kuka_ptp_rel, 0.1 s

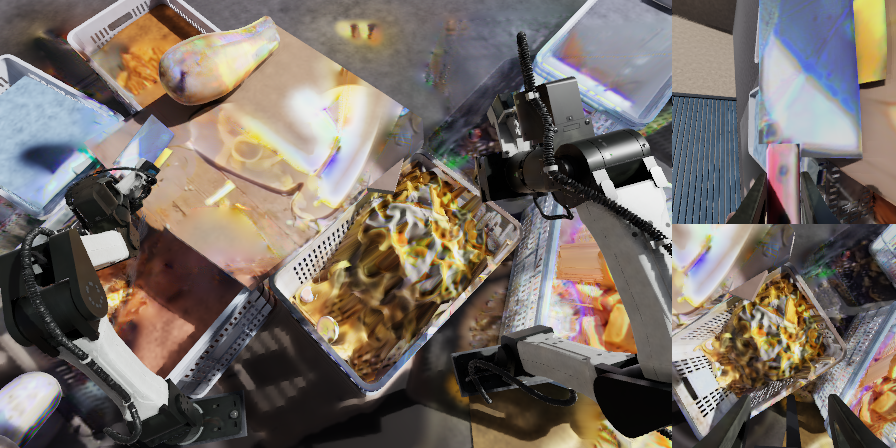R joints 6 73 84 -74 2 4, 280 -285 631, 46 2 -89, 3 -100 -1, 54. L joints 14 122 58 40 -4 73, 524 452 425, 87 29 -40, -28 -38 -88, 24. Camera -11 2 1227, 39 -3 -92, -16 -99 -3

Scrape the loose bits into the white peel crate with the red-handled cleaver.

R: GRIP(54.8)
L: PTP_REL {A1 -1.02, A2 -0.90, A3 -1.50, A4 0.41, A5 -0.91, A6 -0.44}
L: GRIP(0.0)
